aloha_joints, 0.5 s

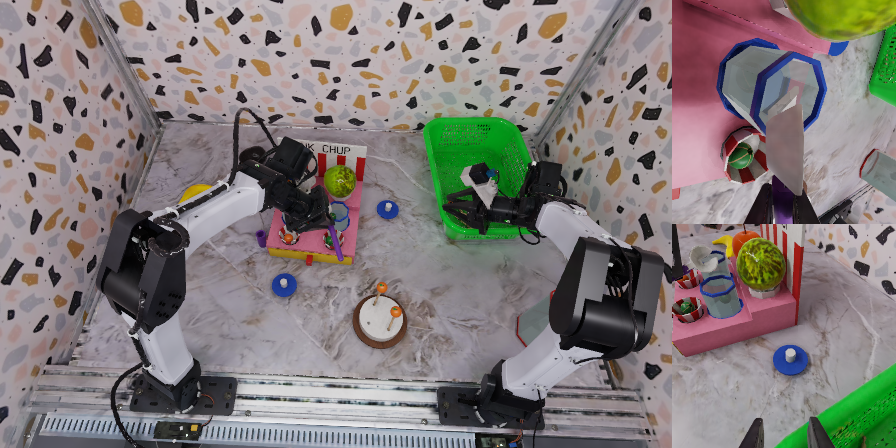R joints -12 100 64 -25 -61 -57, 396 -236 146, 40 81 -42, 90 -44 0, 26. L joints -29 106 80 -39 26 -47, 348 35 121, 13 -57 -81, 19 -79 59, 12. Camera -102 14 843, 53 0 -85, 4 -100 2
[-0.500, 1.853, 1.402, -0.681, 0.453, -0.816, 0.12, -0.202, 1.750, 1.112, -0.428, -1.071, -0.998, 0.27]

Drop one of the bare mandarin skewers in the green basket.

[-0.500, 1.853, 1.402, -0.681, 0.453, -0.816, 0.05, -0.077, 1.598, 0.814, -0.143, -1.203, -0.906, 0.28]
